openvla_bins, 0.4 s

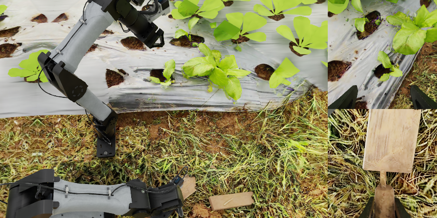R -7 321 878, 23 34 91, 71 58 -40, 30. L -32 -243 907, 46 19 86, 61 64 -47, 79. Camera 934, 0 -59 -81

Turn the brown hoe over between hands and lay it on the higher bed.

156 75 91 156 143 144 0 156 138 123 101 167 88 216
